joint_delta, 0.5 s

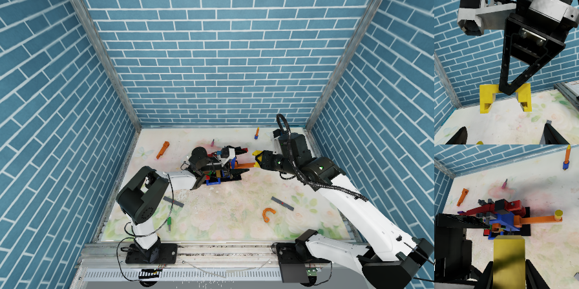R joints 31 63 69 -46 -2 32, 279 -133 295, 64 41 -65, 15 -90 -42, 30. L joints -37 103 52 62 51 5, 286 -75 269, 2 -99 12, -97 -5 -22, 74. Camera -123 35 861, 64 0 -77, 0 -100 -1

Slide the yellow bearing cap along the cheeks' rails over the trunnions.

R500500500500500500470 L516486506431477513501
